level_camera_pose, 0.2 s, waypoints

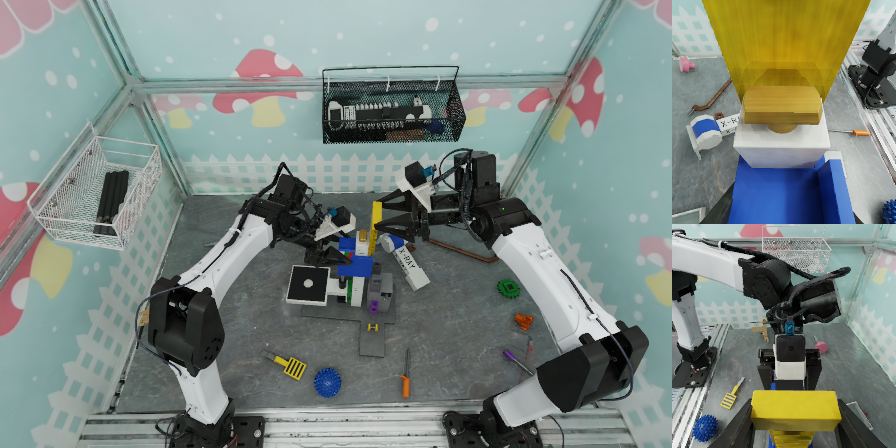R 92 508 441, -96 25 10, 10 -2 99, 55. L 28 643 449, 87 50 -7, -9 1 -100, 56. Camera 892, 0 77 63, 100 0 0
R523627360404525510510498599055 L507661362587550493491501400056

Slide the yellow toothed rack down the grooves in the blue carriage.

R523629361404525510510500599013 L507662362586550493491501400016
